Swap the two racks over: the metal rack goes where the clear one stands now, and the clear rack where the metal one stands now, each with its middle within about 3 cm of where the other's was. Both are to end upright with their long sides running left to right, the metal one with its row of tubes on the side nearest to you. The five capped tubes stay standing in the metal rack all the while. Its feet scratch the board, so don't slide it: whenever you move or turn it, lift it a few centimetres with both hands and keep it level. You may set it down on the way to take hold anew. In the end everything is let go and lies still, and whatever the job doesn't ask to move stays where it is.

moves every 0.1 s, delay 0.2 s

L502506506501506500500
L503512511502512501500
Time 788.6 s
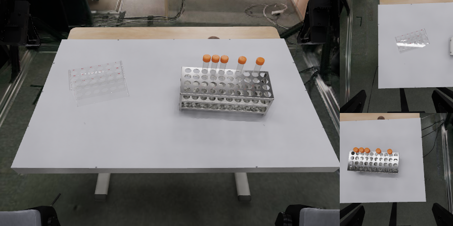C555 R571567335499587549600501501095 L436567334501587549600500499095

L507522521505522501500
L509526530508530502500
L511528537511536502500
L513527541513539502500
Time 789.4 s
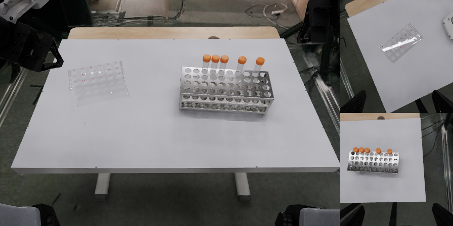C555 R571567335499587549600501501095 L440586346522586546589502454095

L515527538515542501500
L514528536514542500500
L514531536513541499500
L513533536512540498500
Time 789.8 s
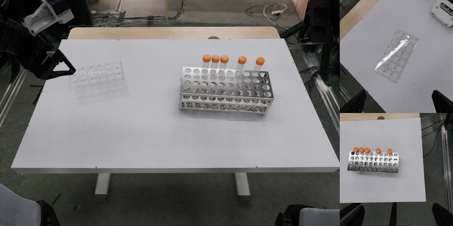C555 R571567335499587549600501501095 L443599357538584539564507424095

L511529526509531497500
L511525516505523496500
L509510506503514496500
L508497505503508496500
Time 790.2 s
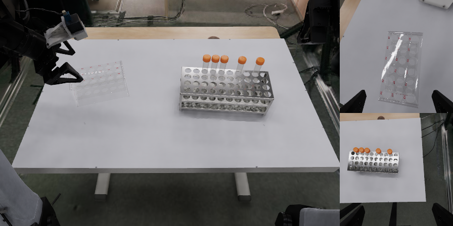C555 R571567335499587549600501501095 L444614367550582528536510407095

L507491503503505496500
L508491502502503495500
L508493500501503495500
L507493500501502495500
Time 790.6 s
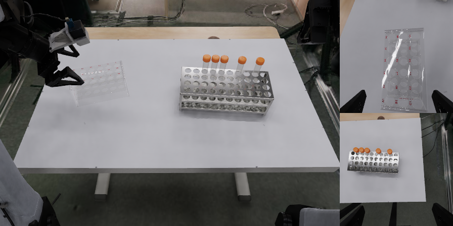C555 R571567335499587549600501501095 L445617369552581526529513405095

L506495500500502496500
L505497499499501497500
L503499499
L502501498
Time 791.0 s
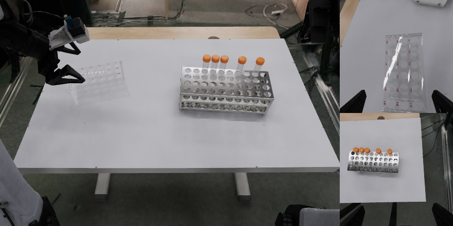C555 R571567335499587549600501501095 L446615369555579527527513405095

hold
hold
hold
L501510501497500500500
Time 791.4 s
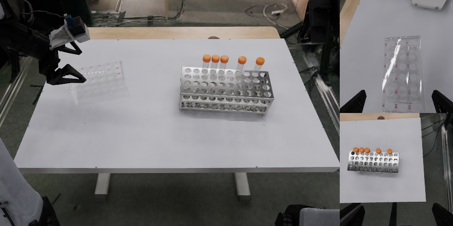C555 R571567335499587549600501501095 L447615369556579526527512404095

L502520502494501499500
L502518502495501499500
L501519500495501499500
L501514499496500500500
L501514499496500500500
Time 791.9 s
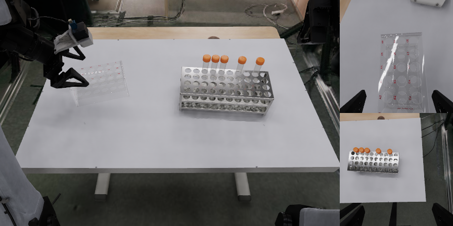C555 R571567335499587549600501501095 L447620369557579521526507404095

L500514499496500500500
L499513499496500500500
L499511499497500500500
L499509500497500500500
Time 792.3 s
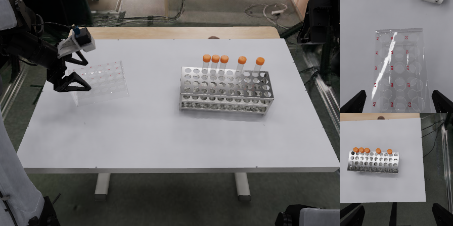C555 R571567335499587549600501501095 L448624369558579517526502403095

L499509499
L499509499497500500500
L499508499
L499506499
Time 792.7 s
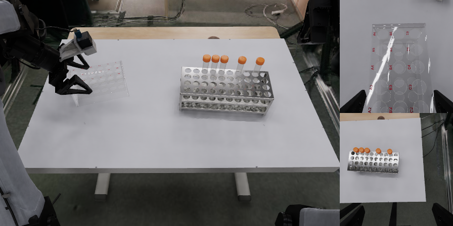C555 R571567335499587549600501501095 L448627369559579515526499403095

L499503499
hold
hold
L499499499500500501470
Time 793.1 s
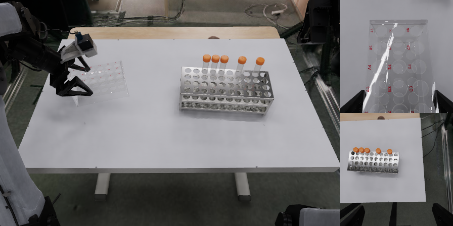C555 R571567335499587549600501501095 L448629368559579514526497403095

L499499499500500501470
L499498500500500501483
L499497499500500501487
L499487499500500501487
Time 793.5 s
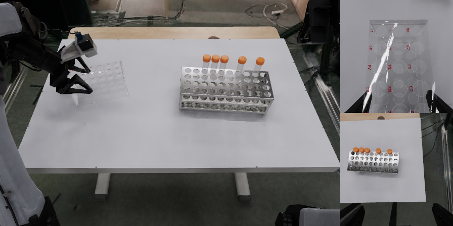C555 R571567335499587549600501501095 L448629368559579514526497403078

L499477500500500500487
L504459504500496500490
L510446507501492500490
L520455511500484500490
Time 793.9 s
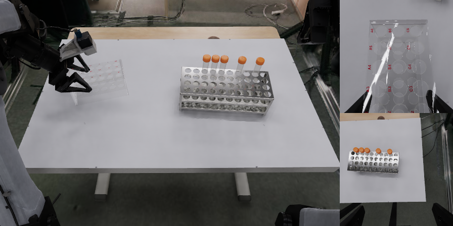C555 R571567335499587549600501501095 L448626369559579513526497404078

L528464514501478501490
L531476519501473501490
L529486524502470500490
L526490530503468500490
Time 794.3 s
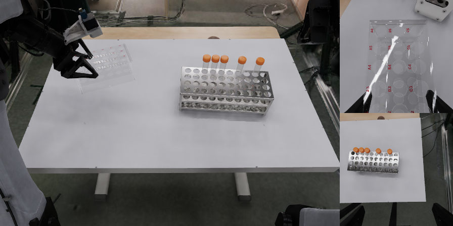C555 R571567335499587549600501501095 L455617371557580518537495407078

L523489535505467501490
L523484539507467501490
L524481540509466501490
L524480541509466501490
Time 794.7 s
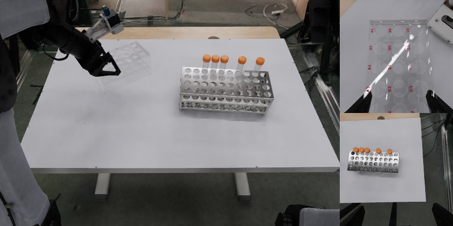C555 R571567335499587549600501501095 L466619375550583527558491419078

L524479540510465501490
L524479542510465501490
L524479544510465501490
L524480548511465500490
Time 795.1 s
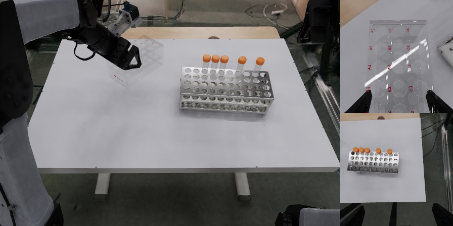C555 R571567335499587549600501501095 L477620382538585537578493437078

L525484549511464500490
L525487547510464500490
L525487545510464500490
L523490542509465500490
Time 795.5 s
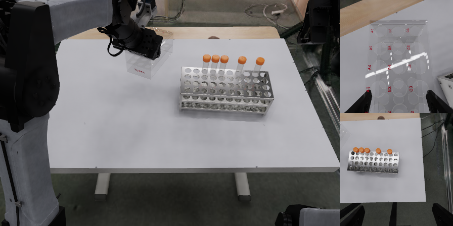C555 R571567335499587549600501501095 L489619390524585547592496460078

L518494536508467500490
L507495528507473501490
L497502519506479501490
L492505514507484501490
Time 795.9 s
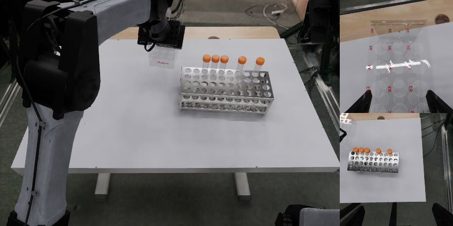C555 R571567335499587549600501501095 L501621400511584553599498484078

L491504515508488501490
L493504516508490501490
L494505516508492501490
L494505515509493501490
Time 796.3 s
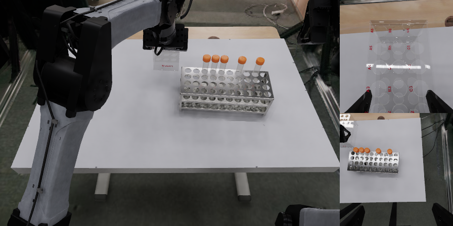C555 R571567335499587549600501501095 L501625401504585553600499494078

L494503515509494501490
L494505513508495501490
L494506510506495501490
L494507509505495501490
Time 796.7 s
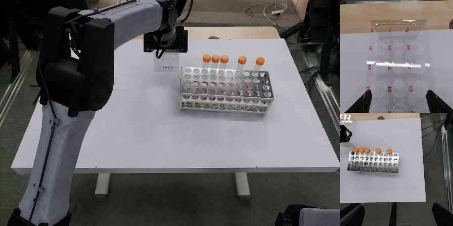C555 R571567335499587549600501501095 L501627402503584555600499497078

L493507507504495502490
L493506506504496502490
L493506506504496502490
L493506506504496502490
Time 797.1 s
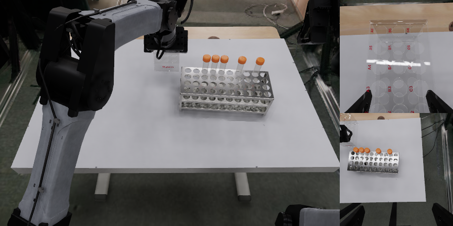C555 R571567335499587549600501501095 L501628403503583556600498497078

L493505505503496502490
L493505505503496502490
L494504503502496501490
L495504502501497501490
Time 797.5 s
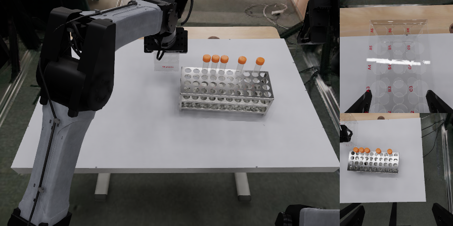C555 R571567335499587549600501501095 L501628404502582558600499498078

L496503501
L497503500
L498502500
L498502499
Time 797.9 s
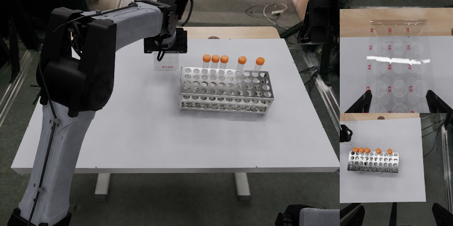C555 R571567335499587549600501501095 L501629405501581559600499500078

L499502499
L499502499
L499502499
L499502499
L499502499
L499502499
L499502499
L499502499
L499502499
hold
L499502499
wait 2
L501494501501500500517
L502485503503500499517
